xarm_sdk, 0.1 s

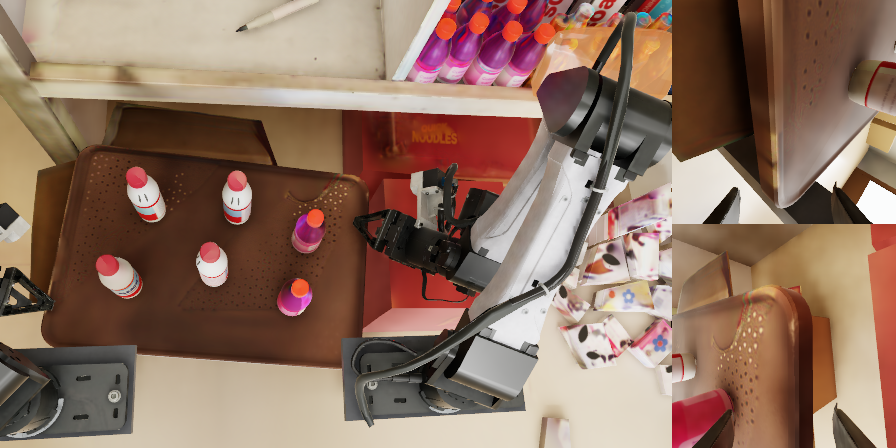R 235 -195 350, 48 57 -67, -8 -73 -68, 58. L 127 286 352, -15 -70 -70, -9 -69 72, 53. Camera -4 12 1184, 28 -17 -95, -5 -99 16
right.set_servo_cartesian([234.5, -195.4, 350.4, -134.6, -17.9, -23.4])
right.set_gripper_position(538)
left.set_servo_cartesian([127.0, 286.1, 351.9, 134.2, 2.6, -9.8])
left.set_gripper_position(490)

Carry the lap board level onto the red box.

right.set_servo_cartesian([240.6, -188.7, 342.3, -134.5, -18.2, -23.5])
right.set_gripper_position(535)
left.set_servo_cartesian([125.6, 276.9, 343.4, 133.9, 2.7, -9.7])
left.set_gripper_position(501)
